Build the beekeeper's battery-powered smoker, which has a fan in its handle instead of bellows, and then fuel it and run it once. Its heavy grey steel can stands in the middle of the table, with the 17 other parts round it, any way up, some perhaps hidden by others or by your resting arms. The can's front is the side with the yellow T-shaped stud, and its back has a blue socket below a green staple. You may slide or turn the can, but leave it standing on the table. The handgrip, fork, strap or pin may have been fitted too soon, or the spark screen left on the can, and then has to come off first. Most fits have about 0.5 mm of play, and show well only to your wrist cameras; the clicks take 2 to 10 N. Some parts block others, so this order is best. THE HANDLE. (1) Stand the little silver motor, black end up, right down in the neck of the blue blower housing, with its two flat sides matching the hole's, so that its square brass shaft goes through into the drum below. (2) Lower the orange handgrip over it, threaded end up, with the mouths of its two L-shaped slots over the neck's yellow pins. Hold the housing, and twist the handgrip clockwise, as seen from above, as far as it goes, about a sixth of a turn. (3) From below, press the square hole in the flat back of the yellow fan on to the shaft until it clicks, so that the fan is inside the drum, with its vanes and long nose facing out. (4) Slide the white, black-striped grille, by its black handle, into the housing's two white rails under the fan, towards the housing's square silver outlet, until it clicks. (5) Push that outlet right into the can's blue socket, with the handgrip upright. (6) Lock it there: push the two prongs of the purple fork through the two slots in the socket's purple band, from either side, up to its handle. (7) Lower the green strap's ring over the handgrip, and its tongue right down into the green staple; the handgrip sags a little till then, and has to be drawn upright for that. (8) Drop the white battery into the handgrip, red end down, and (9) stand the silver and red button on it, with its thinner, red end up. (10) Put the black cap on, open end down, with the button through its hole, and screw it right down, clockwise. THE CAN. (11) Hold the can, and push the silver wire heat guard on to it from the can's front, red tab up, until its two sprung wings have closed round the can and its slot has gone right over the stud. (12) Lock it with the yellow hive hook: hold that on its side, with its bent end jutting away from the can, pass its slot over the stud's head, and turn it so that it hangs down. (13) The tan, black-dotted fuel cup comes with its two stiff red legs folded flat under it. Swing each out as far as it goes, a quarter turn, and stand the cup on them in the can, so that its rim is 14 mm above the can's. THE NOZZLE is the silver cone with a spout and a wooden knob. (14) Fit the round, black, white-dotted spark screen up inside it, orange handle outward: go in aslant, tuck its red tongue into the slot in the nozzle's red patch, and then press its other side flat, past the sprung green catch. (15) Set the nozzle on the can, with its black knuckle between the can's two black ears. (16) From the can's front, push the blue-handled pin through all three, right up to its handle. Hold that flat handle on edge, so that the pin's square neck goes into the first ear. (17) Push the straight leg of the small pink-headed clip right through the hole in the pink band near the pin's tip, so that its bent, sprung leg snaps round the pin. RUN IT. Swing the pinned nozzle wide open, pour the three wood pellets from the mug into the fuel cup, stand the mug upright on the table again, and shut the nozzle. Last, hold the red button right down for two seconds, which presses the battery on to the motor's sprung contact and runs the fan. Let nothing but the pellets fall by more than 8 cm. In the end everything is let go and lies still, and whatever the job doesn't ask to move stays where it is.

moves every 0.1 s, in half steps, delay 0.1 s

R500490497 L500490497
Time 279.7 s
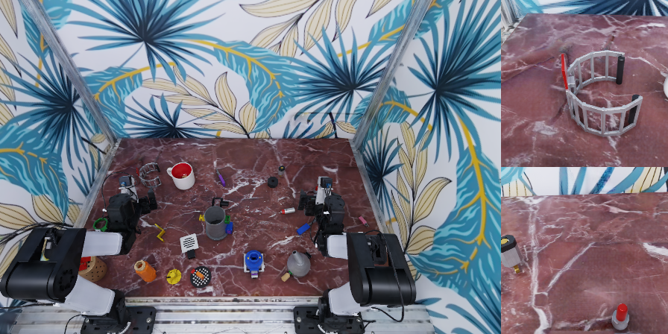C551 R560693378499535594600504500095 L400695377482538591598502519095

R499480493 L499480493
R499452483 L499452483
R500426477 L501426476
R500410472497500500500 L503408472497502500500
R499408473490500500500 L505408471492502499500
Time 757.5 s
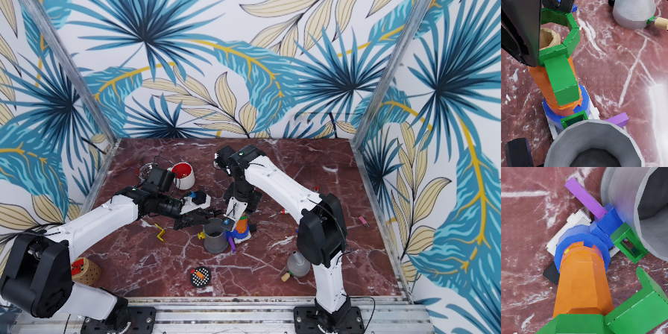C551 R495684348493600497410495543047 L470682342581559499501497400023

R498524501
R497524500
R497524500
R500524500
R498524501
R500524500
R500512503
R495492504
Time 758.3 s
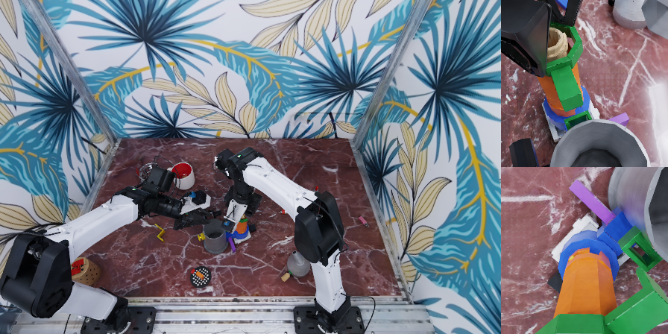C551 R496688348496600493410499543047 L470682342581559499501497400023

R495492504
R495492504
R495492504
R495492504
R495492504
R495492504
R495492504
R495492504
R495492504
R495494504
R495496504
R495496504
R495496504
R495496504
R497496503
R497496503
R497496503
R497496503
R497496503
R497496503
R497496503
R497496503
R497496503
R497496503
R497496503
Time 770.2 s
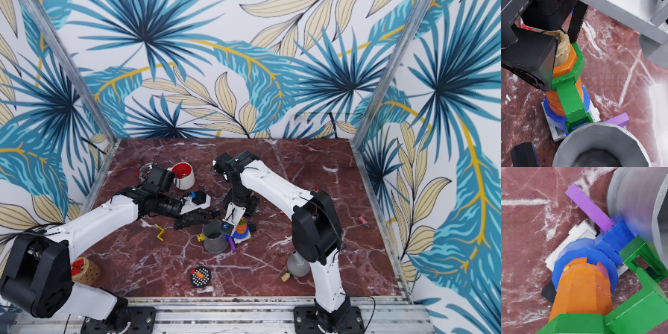C551 R494691348496600493409499541047 L470682342581559499501497400023

R498494501504502499490
R498492501506502501490
R498492501506502501490
R500492503506502501490
R498492501506502501490
R497494500507500497490
R495496497509498495490
R495496497509498495490
R496496498507498497490
R496494498
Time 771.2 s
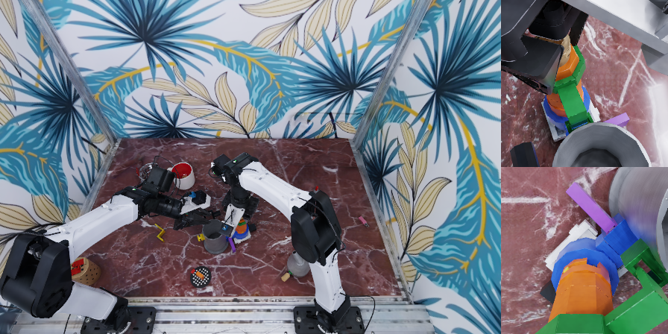C551 R494692347498600494408500540047 L470682342581559499501497400023

R497492500
R497492500
R497492500
R497490500
R499490498
R497490500
R497490500
R499490498
R499490498
R499490498
R497496500
R497502500
R499506498
hold
R500494500
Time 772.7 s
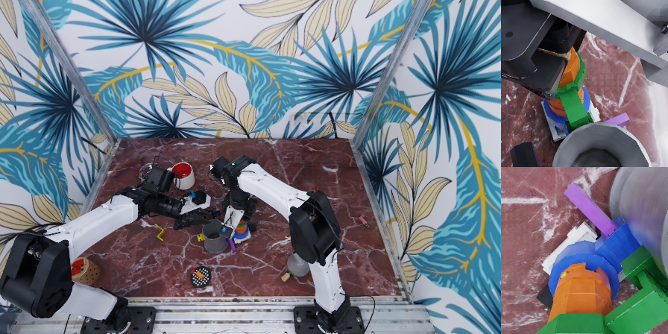C551 R494694347498600495408501539047 L470682342581559499501497400023

R500490500
R500488500
R500488500
R500488500
R500488500
R500488500
R500488500
R500488500
R500488500
R500490500
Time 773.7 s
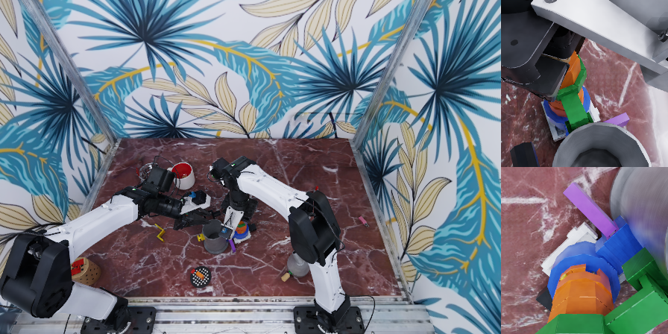C551 R494695347499600496408501539047 L470682342581559499501497400023

R500490500
R500496500
R500502500
hold
R500506500
R500508500
R500508500
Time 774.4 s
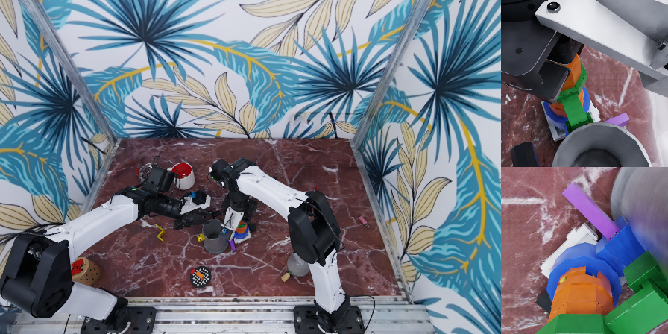C551 R494696347499600496408501540047 L470682342581559499501497400023

R500506500
R500506500
R500506500
R500506500
R500506500
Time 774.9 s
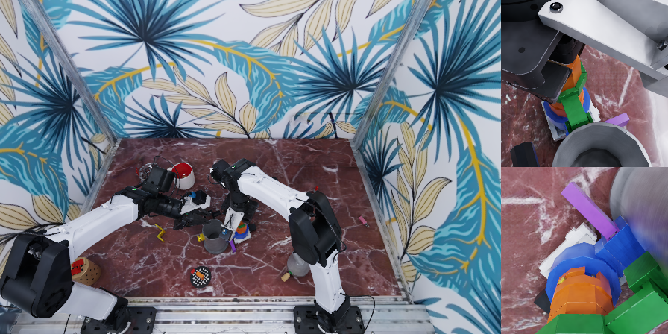C551 R494696347499600497408500540047 L470682342581559499501497400023

R500506500
R500506500
R500504500
R500506500
R500504500
R500504500
R500504500
R500504500
R499502498500500500516
R499500498500500500516
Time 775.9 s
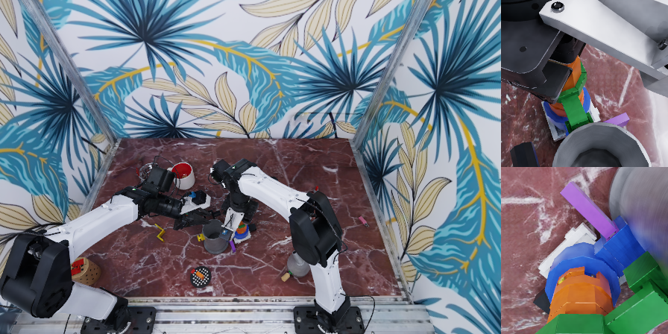C551 R494696347498600497408500540048 L470682342581559499501497400023

R497498500500500500512
R495492504
R495490507
R495490507
R495490507
R495490507
R495490507
R495490507
R497492505
R498494504
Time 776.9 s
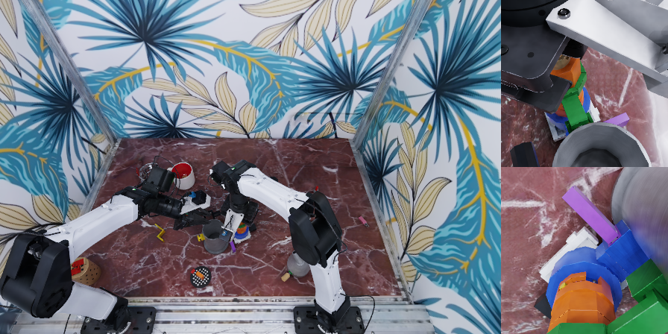C551 R493697347498600497408500539061 L470682342581559499501497400023

hold
hold
R503490500 L490494500498494501500
R503482500 L480488498497486503500
R503456500503502503500 L456474497492466506500
R504434502505502506500 L435464493489448512500
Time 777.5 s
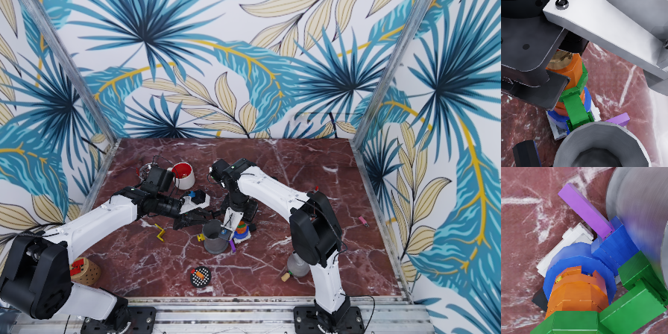C551 R493695347498600498408499539061 L469681342581559501504497400023

R514410504511504514500 L414456492483428517500
R522392505519508523500 L401456492475418520500
R551408515514522530500 L391464493469408522500
R577436528508534532500 L387470494466404522500
R609500543490548529500 L385466495468402524500
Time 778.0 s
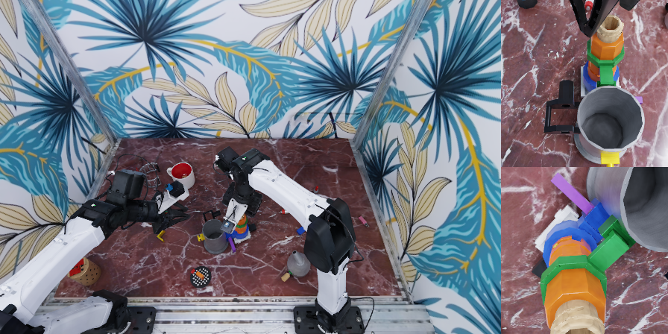C551 R494682348489599504410488541061 L456670340572565527540494408023

R618546551479556528500 L382456498472402523500
R618566554473558530500 L383456495472404523500
R612566556474558531500 L383460492474406521500
R602562556475556533500 L389466490475412520500
R598570552474554531500 L393468486478418520500
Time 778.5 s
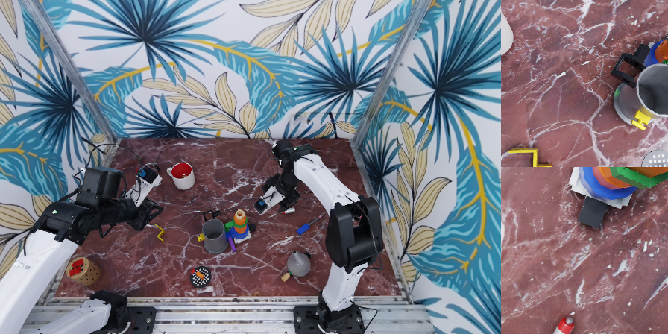C551 R523689359473596498439485578061 L436659339539578548585489448023

R592570544473550530500 L402472487479424519500
R587564540473546527500 L410476488481430518500
R572552535478540523500 L420480490484440515500
R562540535484536521500 L430482490487448516500
R541526526488526517500 L444486491492460512500
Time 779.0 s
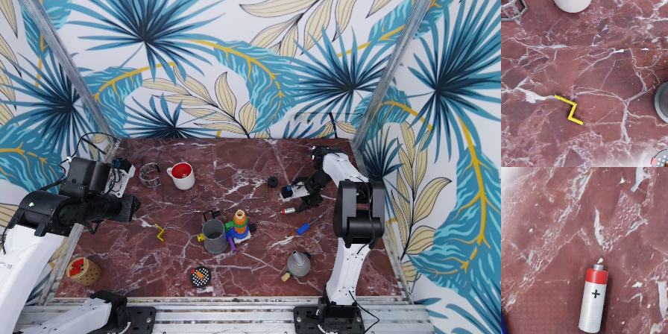C551 R544704368458590491470495595061 L422652337513586550599493485023

R525520518493520513500 L457490494493470511500
R506516508496512511500 L466494496496478508500
R494514502498508507500 L476494499499486508500
R494514502499506506500 L481494502501490507500
R495516497498504504500 L484492503502492506500
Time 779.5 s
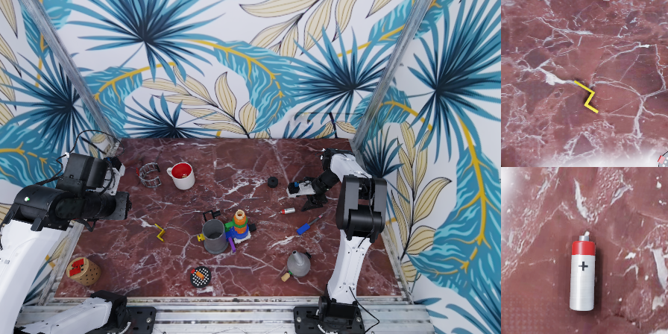C551 R548707371452588493479497598061 L418651336505588547600496498023

R496514495497504505500 L485492504504492505500
R497512493495504504500 L487490506504492505500
R498510494495504504500 L487490506504492505500
R499508493 L487490506504492505500
R499508493 L487490506505494506500
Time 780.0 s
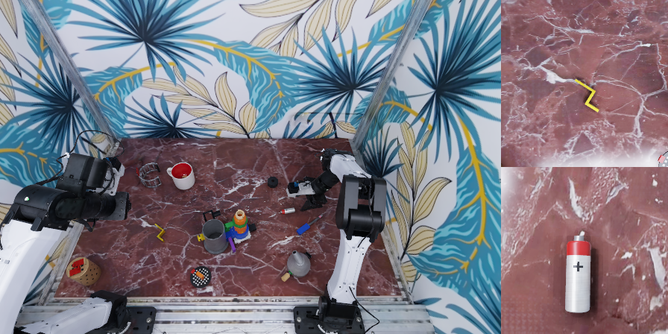C551 R547708372452587493481497598061 L418651336505589546600496499023

R499508493 L487492506503494507500
R498508494 L487492506503494507500
R499508493 L487492506504494505500
R499508493 L487492506504494505500
R499508493 L488492504504494505500
R498508494 L488492504504494505500
R499508493 L488492504504494505500
R498506494 L488492504504494505500
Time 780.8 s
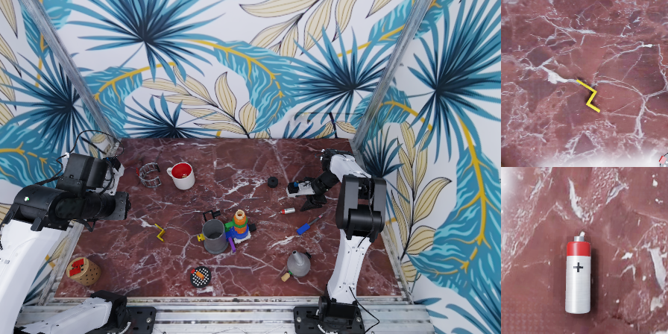C551 R547708372452587493481497598061 L417651336504588546600496499023

R498506494 L488492504504494505500
R498506494 L488492504504494505500
R499506493 L491492505
R499506493 L494496502
R499506493 L497498503
